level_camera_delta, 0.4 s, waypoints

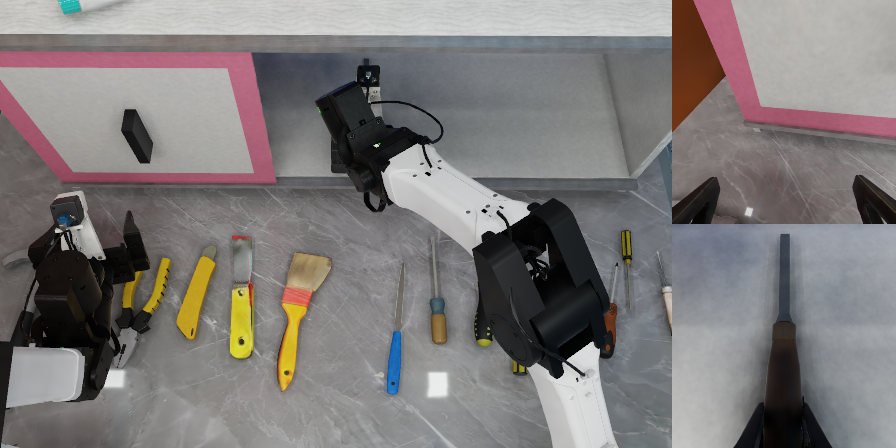R 40 816 514, 3 76 65, 100 -1 -3, 25. L -347 795 364, -21 34 92, 98 8 20, 96. Camera 879, -1 91 42, 100 1 0

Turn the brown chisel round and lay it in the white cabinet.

R498500503501499502484 L500500500
